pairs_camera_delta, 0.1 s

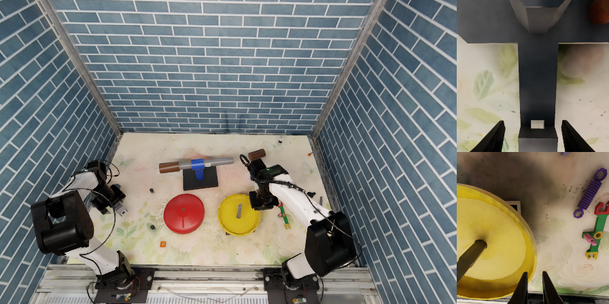R 131 226 833, -2 62 78, 99 -8 9, 15. L -494 236 895, -7 62 78, 59 -61 54, 58. Camera 899, 2 -62 -78

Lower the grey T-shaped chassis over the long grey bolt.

R: position x=+0 y=+0 z=+0 grip=-1 | L: position x=+0 y=-3 z=+4 rotation rx=+1.5 ry=+0.3 rz=+0.3 grip=-40
